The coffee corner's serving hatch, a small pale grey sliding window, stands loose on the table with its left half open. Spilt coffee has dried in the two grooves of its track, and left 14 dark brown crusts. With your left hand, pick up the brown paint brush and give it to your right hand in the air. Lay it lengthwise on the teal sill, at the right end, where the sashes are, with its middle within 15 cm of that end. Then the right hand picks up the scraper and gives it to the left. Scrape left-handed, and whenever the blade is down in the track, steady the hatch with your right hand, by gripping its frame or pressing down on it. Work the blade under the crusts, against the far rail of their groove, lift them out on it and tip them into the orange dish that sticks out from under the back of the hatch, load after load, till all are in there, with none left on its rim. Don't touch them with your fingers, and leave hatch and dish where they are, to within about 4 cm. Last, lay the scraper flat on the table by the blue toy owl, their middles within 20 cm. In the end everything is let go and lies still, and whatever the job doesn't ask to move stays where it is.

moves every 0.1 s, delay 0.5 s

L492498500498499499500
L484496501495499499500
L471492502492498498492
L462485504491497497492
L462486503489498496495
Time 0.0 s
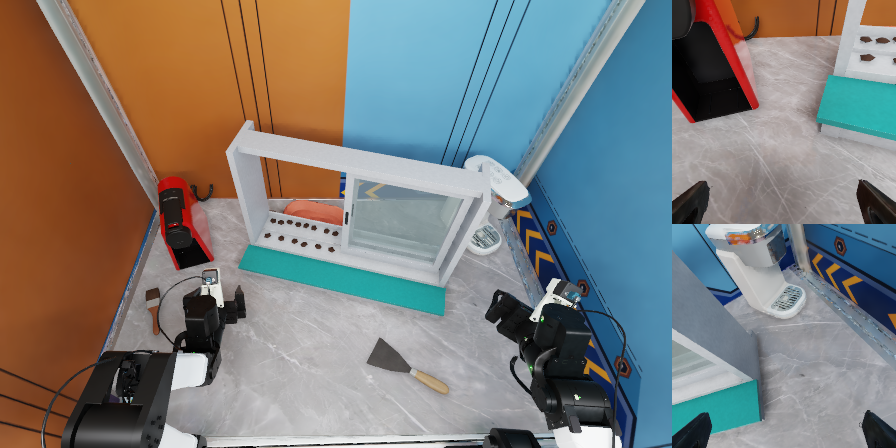C552 R603668333523553582587526459095 L434711358487543589599507511095

L463492499485499496493
L465498496482500495493
L464499494481500494500
L464498493480500494493
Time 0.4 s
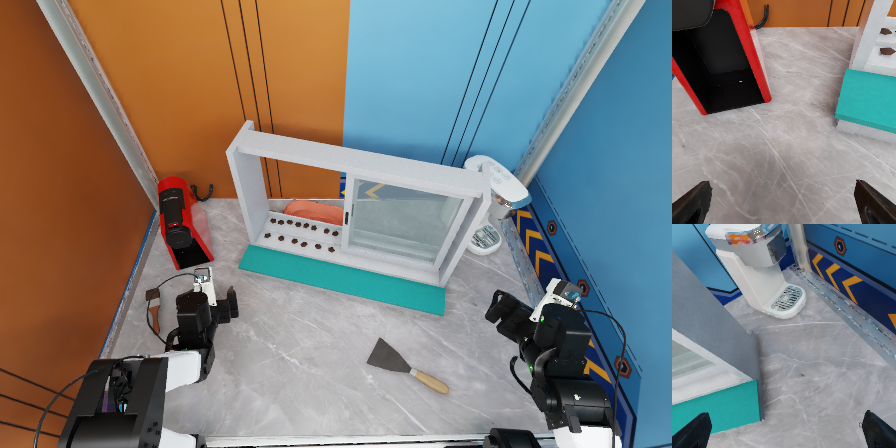C552 R603668333523553582587526459095 L428710358484548586599506515090

L464500492478499493493
L471505491479500493500
L475510488477499492495
L479512486477499491500
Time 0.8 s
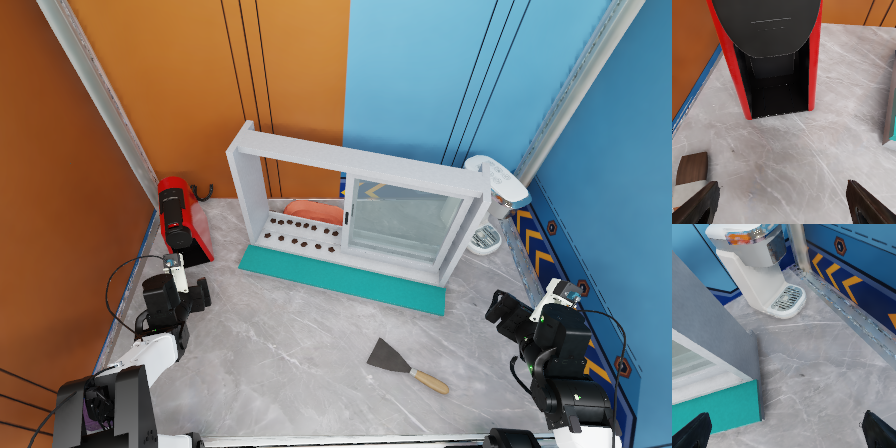C552 R603668333523553582587526459095 L413705359481558579598504521081

L482510488478499492500
L485508487479498492500
L489509486479498492500
L490509486480497493500
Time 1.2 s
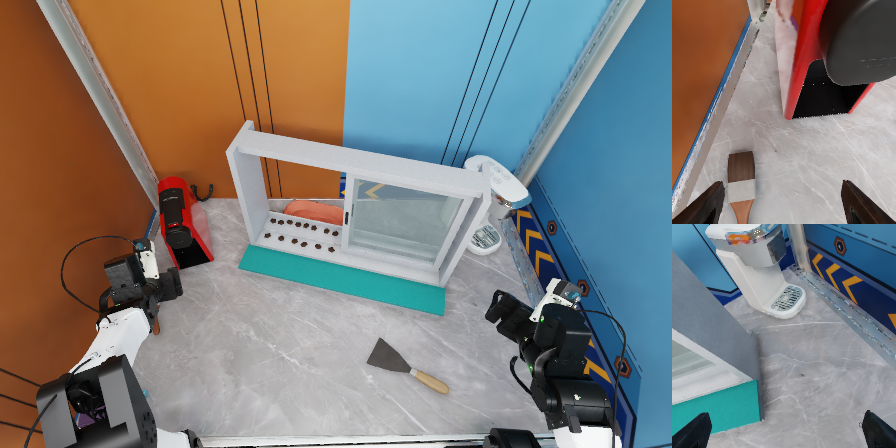C552 R603668333523553582587526459095 L399701359481570569597502525074

L493509486484497495500
L495510484483496495500
L495510484480495494500
L494508487481495494500
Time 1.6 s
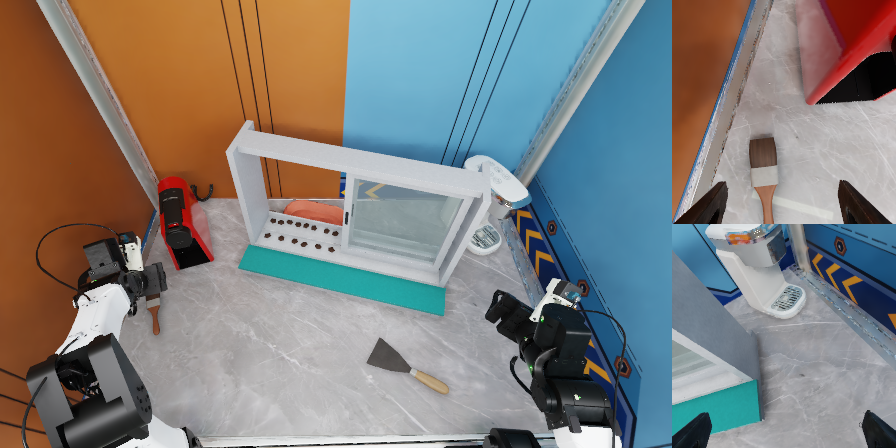C552 R603668333523553582587526459095 L392701358484582554596500528071

L496509485479494493500
L500512480476493492500
L502511481479493493500
L504510481482494494500
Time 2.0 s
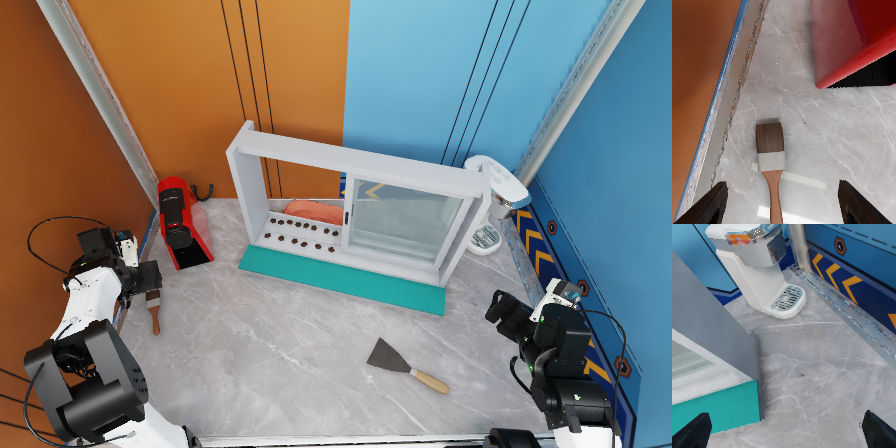C552 R603668333523553582587526459095 L390702356488590541595499530071

L506507481487496496500
L504504486491497497500
L503503491494498498500
L502502494495498499500
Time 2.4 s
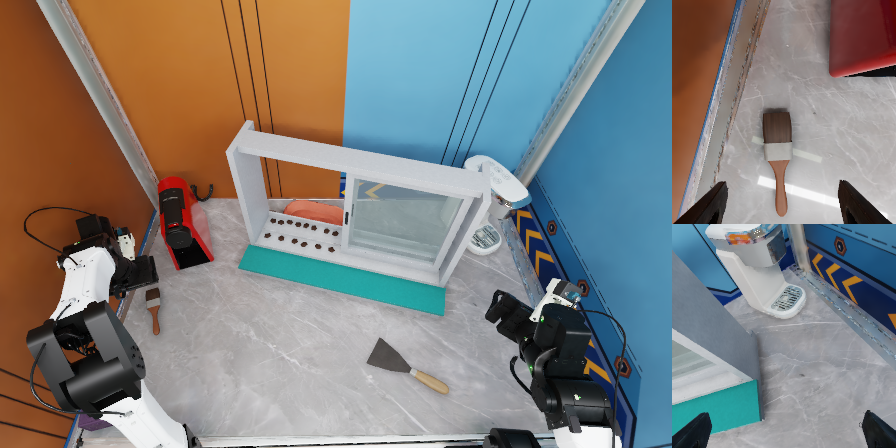C552 R603668333523553582587526459095 L388703356491596526594499535071

L501502496496499499500
L501502497497499499500
L501502497
L501501498
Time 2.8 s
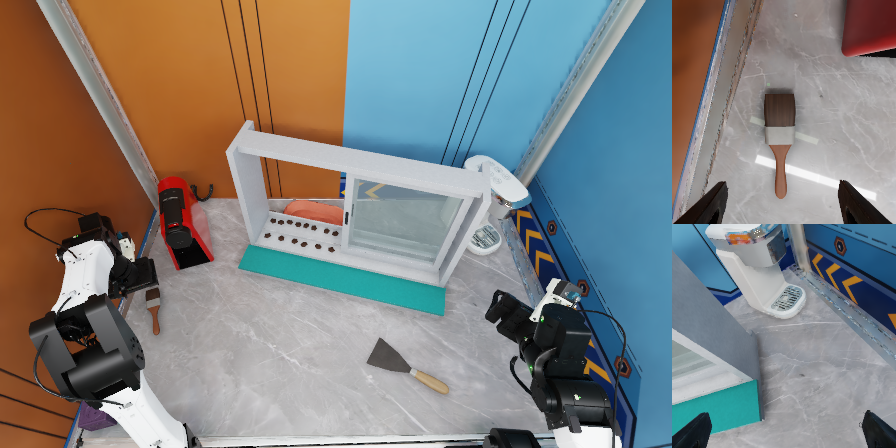C552 R603668333523553582587526459095 L389705352495599516592499538071

hold
hold
hold
hold
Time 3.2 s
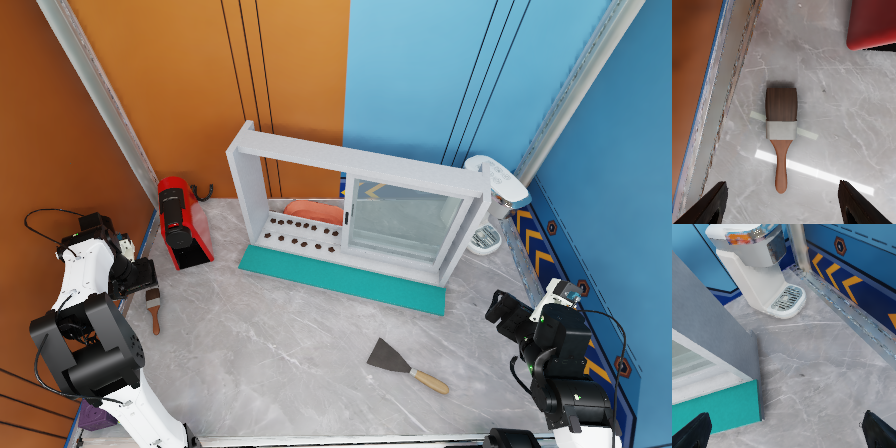C552 R603668333523553582587526459095 L389705351495599513592499539071

L500506502
L499513502
L498527502499501500500
L499537501
L499538500
L499533501
L498525503
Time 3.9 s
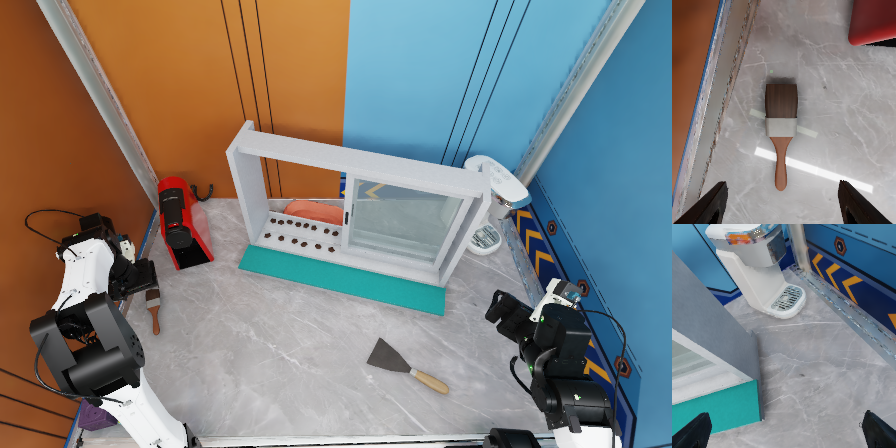C552 R603668333523553582587526459095 L389705351496599512592499539071

L498521503
L499520502
L499516500
L500515499
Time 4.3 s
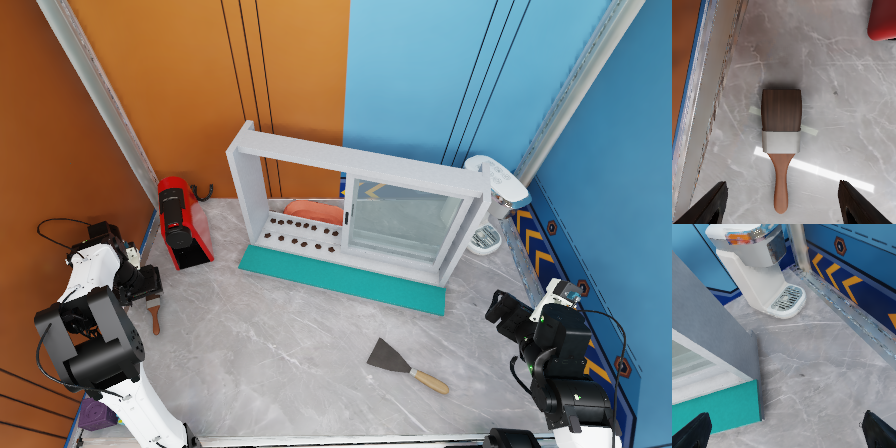C552 R603668333523553582587526459095 L389716351497599510592499539071

L500514499
L501515498
L501516498
L502514497
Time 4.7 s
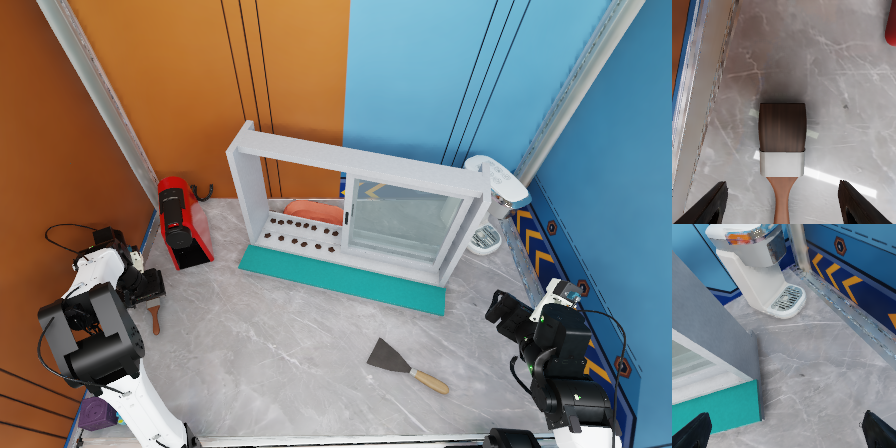C552 R603668333523553582587526459095 L388720353496599512592499539071

L502512497
L502510497
L502509496
L502509496
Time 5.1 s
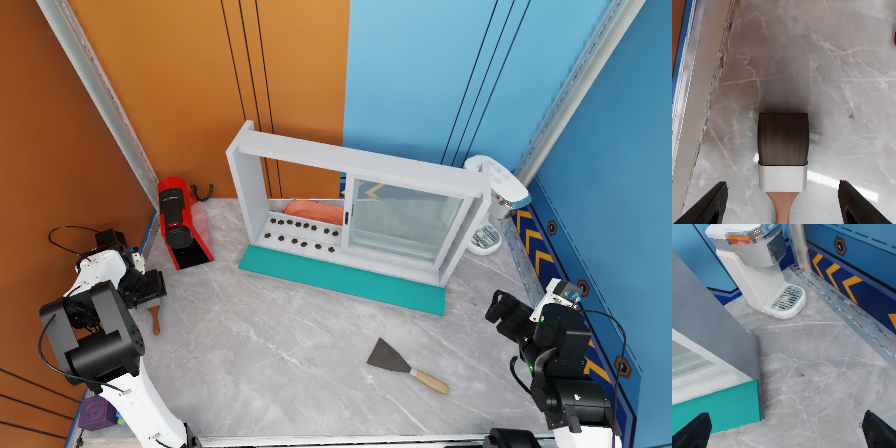C552 R603668333523553582587526459095 L388723353496599512592499539071

L502508495
L502508495
L503508495
L502506496
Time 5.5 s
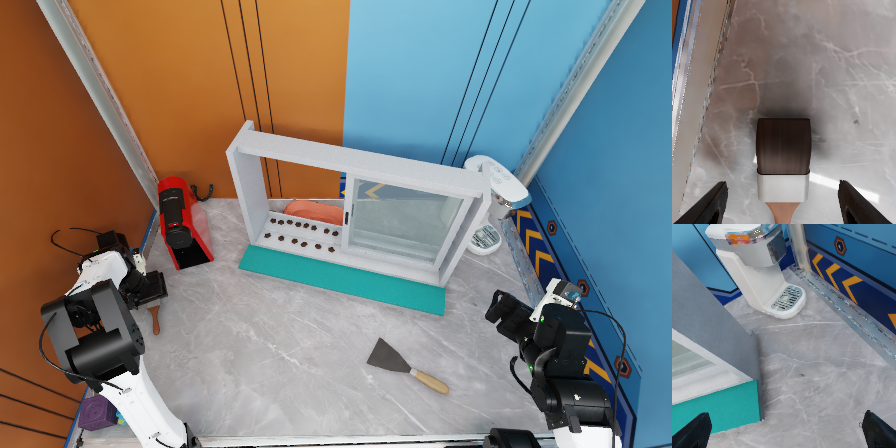C552 R603668333523553582587526459095 L388724354495599513592499539071

L501503498
hold
hold
hold
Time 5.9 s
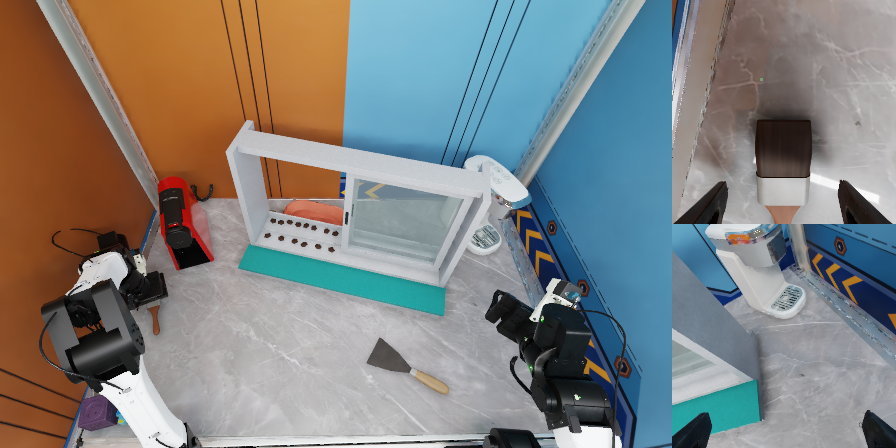C552 R603668333523553582587526459095 L388725353495599512592499539071

hold
L500500500500500500460
L500500500499500500460
L500500500500500500460
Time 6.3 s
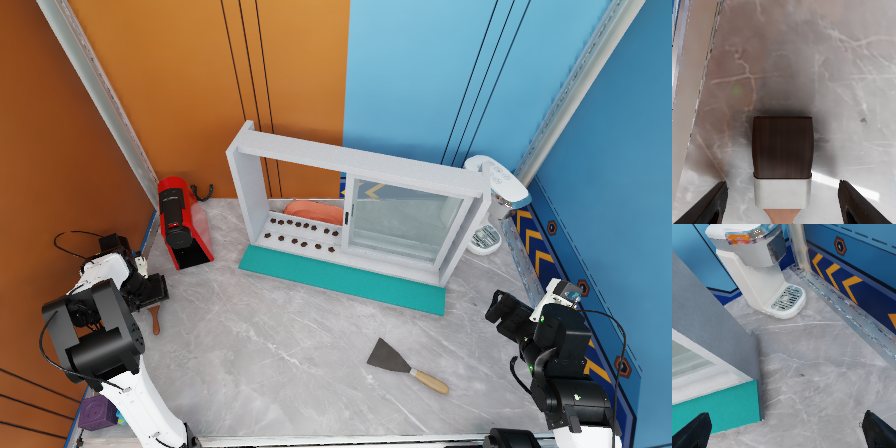C552 R603668333523553582587526459095 L388726353496599511592499539071

L500500500500500500464
L500500500500500500465
L500499500500500500465
hold
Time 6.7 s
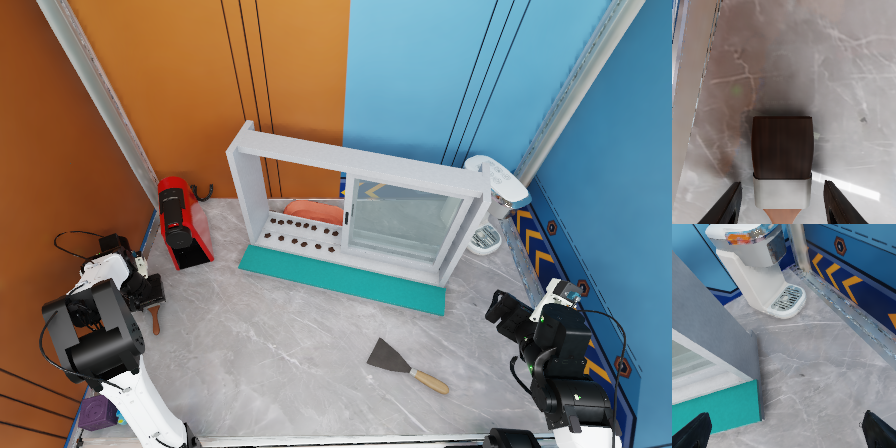C552 R603668333523553582587526459095 L388726353496599511592499539036

R496501500501497501500 L500493500
R492502501501494502500 L500487500
R482504501503488503485 L504474499503501499490
R473505502505482504485 L508460500506501499490
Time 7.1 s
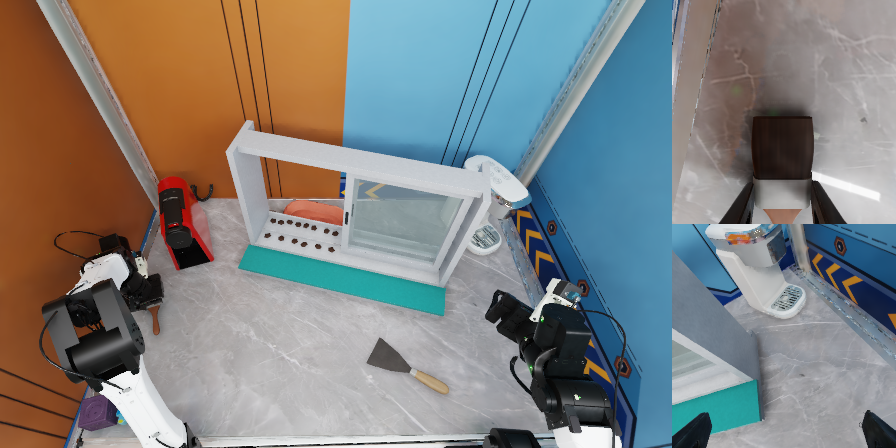C552 R603668333523553582587526459095 L388726353496599511592499539036

R466505502507477505480 L517451500514503498490
R463503504508474506487 L526445500522504496490
R461501505509472507482 L535449499526506494490
R459500505510471507488 L537454503529507492490
R468496504509478505493 L525466509523506494490
R467494503509478504491 L526467511523507493490
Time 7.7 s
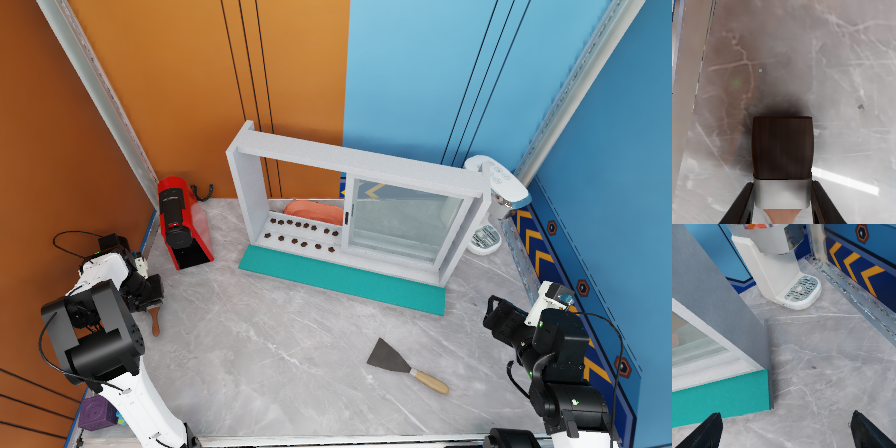C552 R598671332512553584590530469078 L390723351497599511592499538036

R466493503510477505491 L529465511525508492490
R473495503509481504495 L525469508521507493490
R471497502509479504500 L529463508523509492490
R468497502509477505500 L532461510525510491490
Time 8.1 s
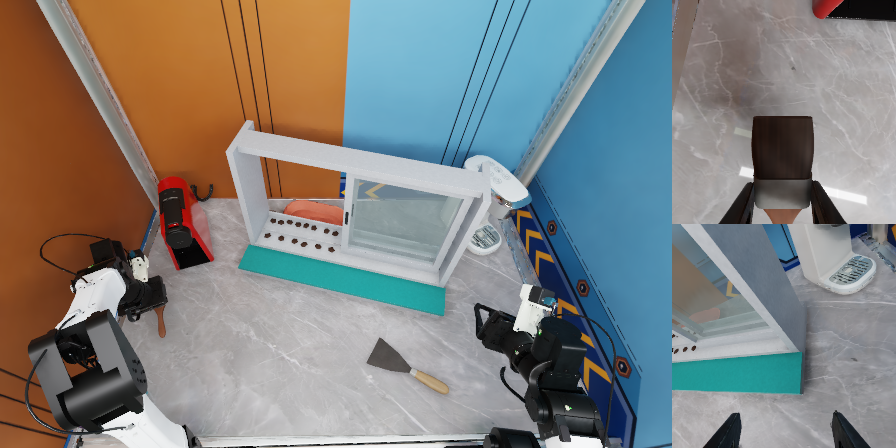C552 R587675332485549586592539494057 L401711347503595531593486533036

R474497502508481503500 L528468507521509492490
R472498502508480504500 L532465506521510491490
R469496501510478505500 L535463508523512490490
R474497501509481504500 L531468506520510491490
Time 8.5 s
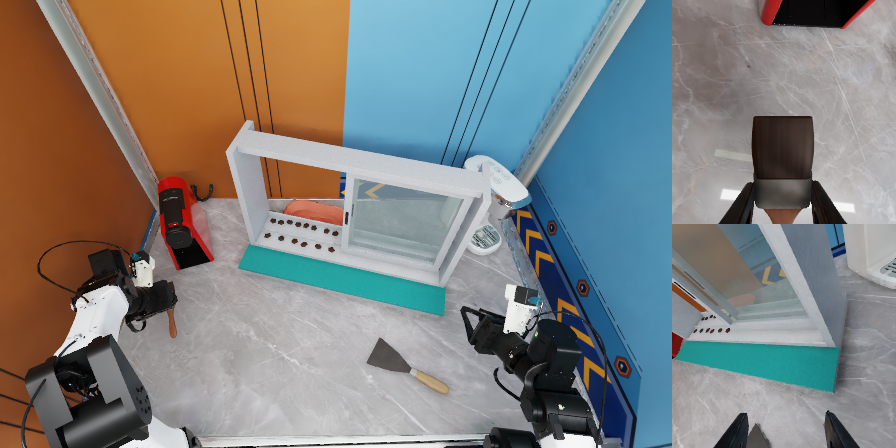C552 R580675332467543584589544512048 L408706347511589545594475525036

R471497500509480504500 L535466504521512490490
R469494499511478505500 L538464504522513489490
R472494499510481504500 L534467503519511490490
R472495498510480505500 L537465503520512489490
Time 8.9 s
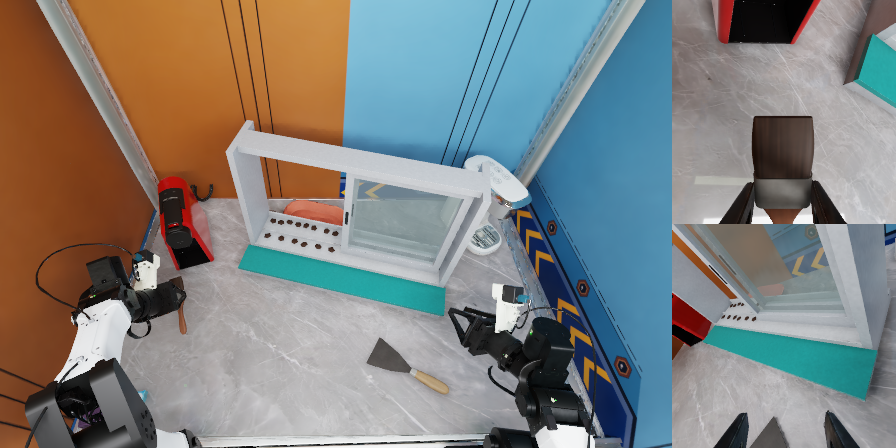C552 R573677333451538578583548529048 L417701347522580556593465513036

R470493498511478505500 L540464503520513488490
R474494498510481504500 L536468502518512489490
R472495497510480505500 L539467501518513488490
R471495496511479505500 L541465501519514488490
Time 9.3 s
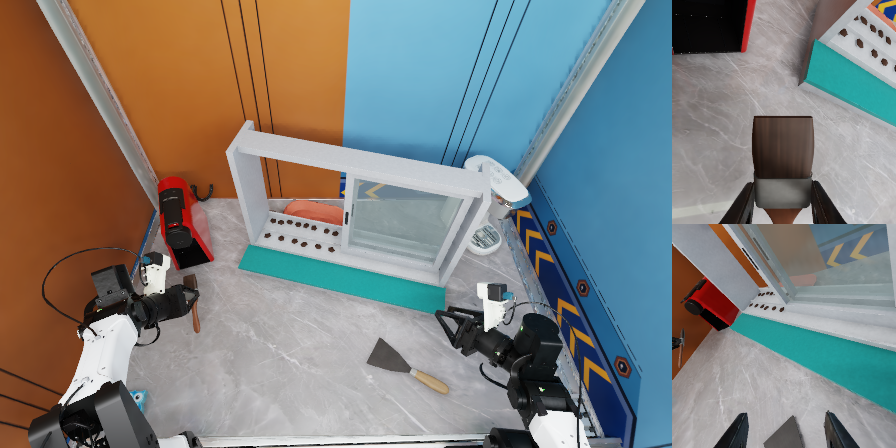C552 R565679333436533569574551544048 L427697346535569563590456499036

R474493496511480505500 L538468500518513489490
R474493496511480506500 L540466499518514488490
R473492495512480506500 L541465499518515488490
R474493495511481506500 L540467498517515489490
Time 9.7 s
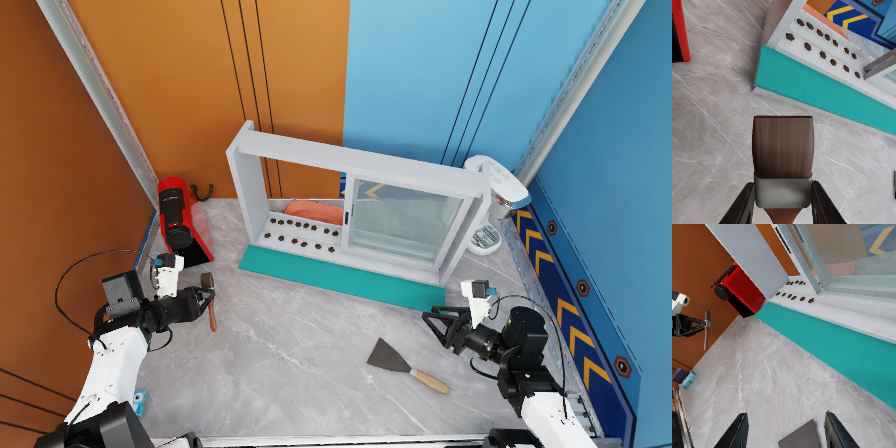C552 R559681334425528559564553556048 L436693346546559566585449486036

R474494495510481506500 L541466497517515489490
R474492495511480507500 L542466496517515489490
R476492496510481507500 L541467496517515489490
R476489497511481507500 L542467496517516489490
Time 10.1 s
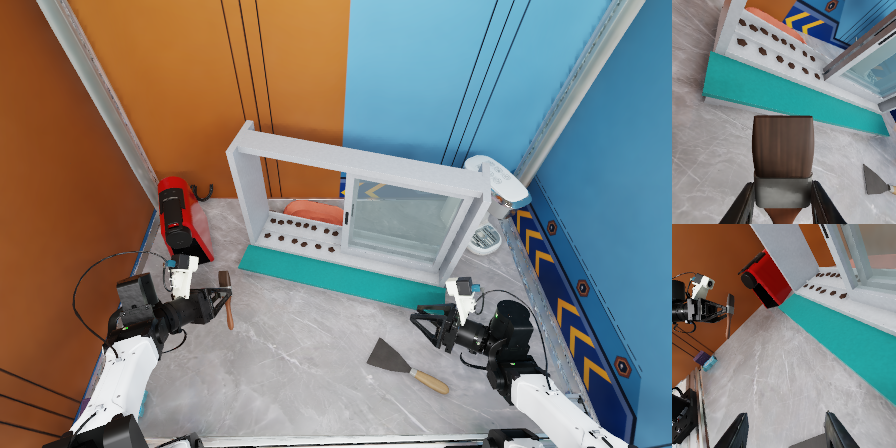C552 R551683334413521544548553570048 L449689345561546565576442469036

R476486498513480507500 L542467496517516489490
R476488498512481507500 L541470496516516489490
R479490497510483506500 L542472495515516489490
R483492495509485505500 L543471495515516490490
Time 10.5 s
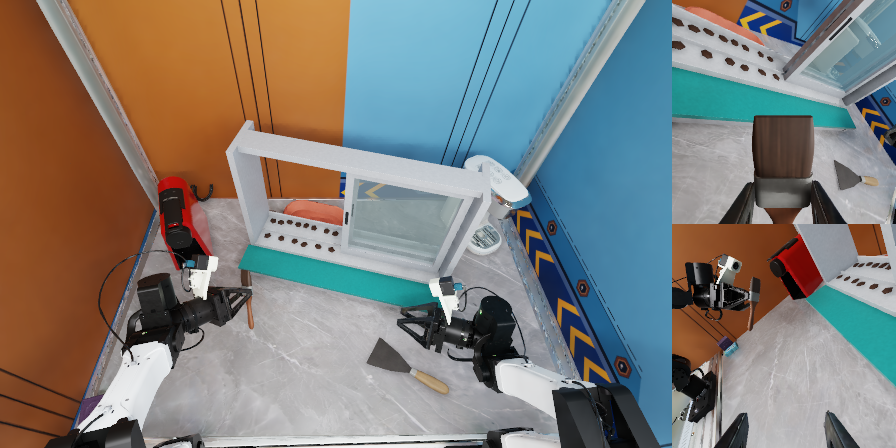C552 R543686332405515528532554578048 L463686344573534559565439455036

R486491495508487504500 L542470494515516490490
R490493497506491503500 L542471493515516490490
R494495497504494502500 L542471493515516490490
R496496497503496502500 L542471493515516490490
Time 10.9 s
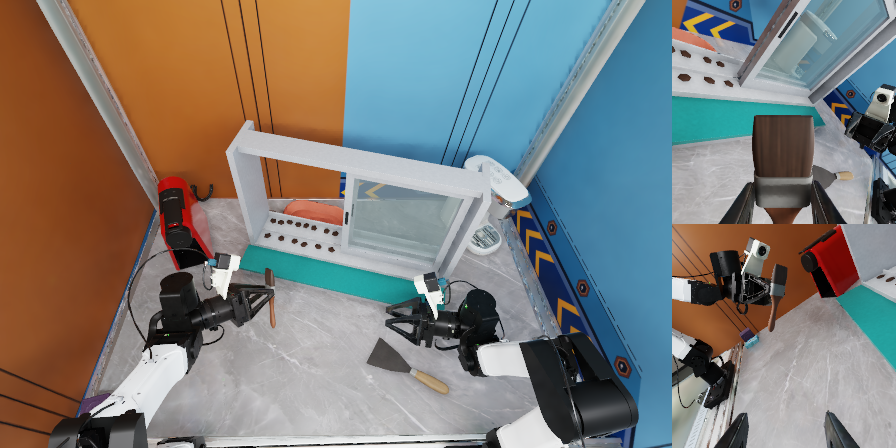C552 R537686333401508514517551585048 L474683343583524551553438442036

R498498498502497501500 L543468494516516490490
R498499499 L542465496517516490490
R498499499 L539465496517515490490
R498499500 L528468496515512492490
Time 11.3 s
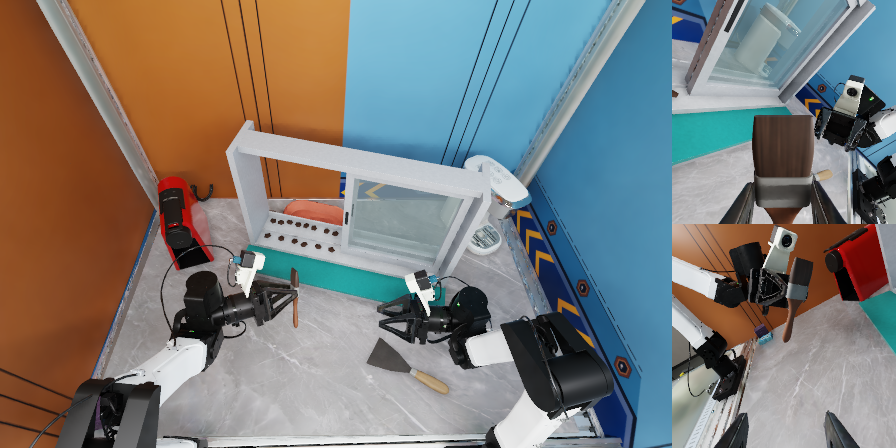C552 R533685332400504504506546589048 L488681342591514538538438431036

R498500500 L522472496513510493490
L519474496512509493490
L519477496511508494490
L516479496510507495490
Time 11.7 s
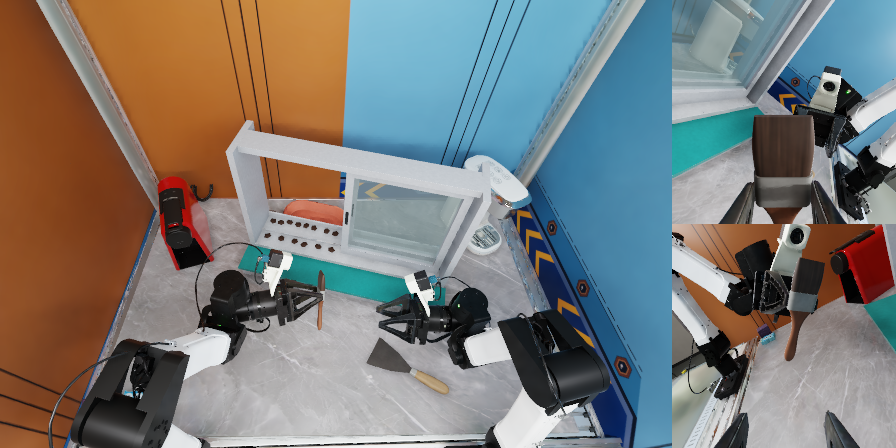C552 R533684331400503502503544590048 L504679340598505521520441422036

L512479496509506495490
L510479497509506495490
L510482498508505495490
L508483498508505496490
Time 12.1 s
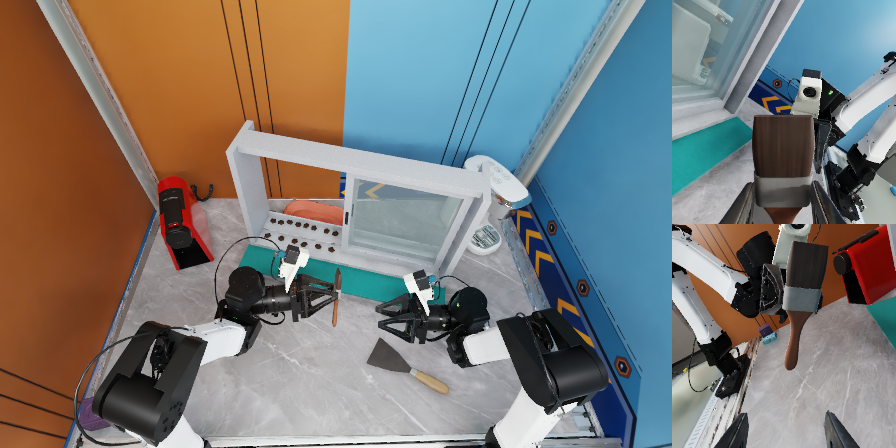C552 R533684331400502501502544590048 L512677340599501513511445417036

L508483497508504496490
L508482497508505496490
L507483498507504496490
L504484499507503496490
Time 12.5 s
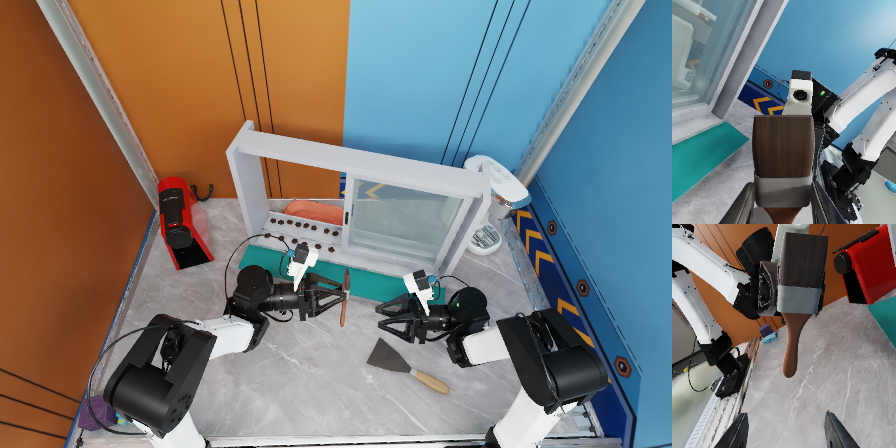C552 R533684331400502501502544590048 L515676339600499509507447416036

L501484499506502496490
L501484499506502497490
L501485499506502497490
L501485499506502497490
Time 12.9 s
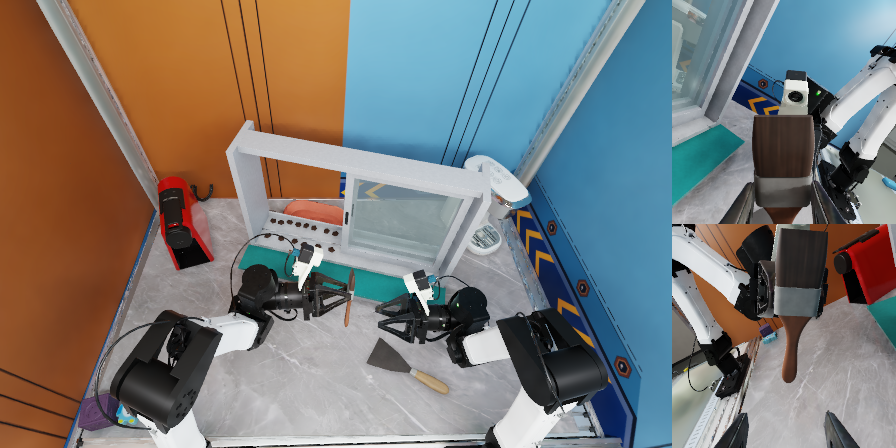C552 R533684331400502501502544590048 L518675339600498506504448415036

L500487499505501497490
L500491499504501498490
L500494499
L500496499
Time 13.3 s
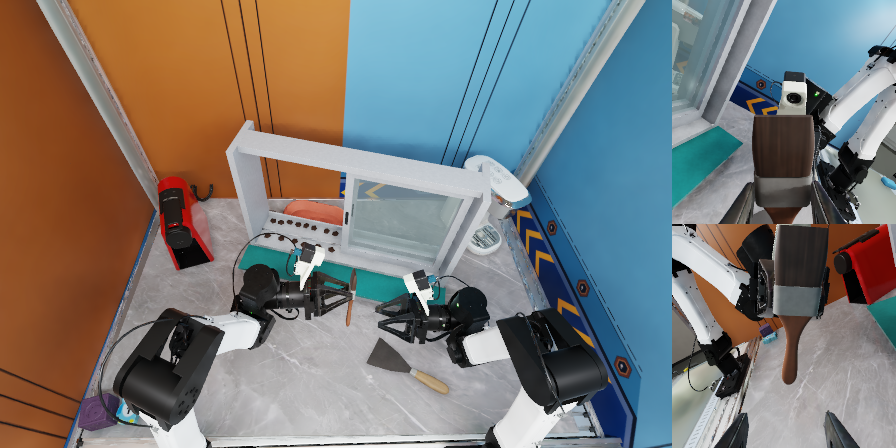C552 R533684331400502501502544590048 L518675339600497505503449414036

L500498500
hold
hold
R494500500
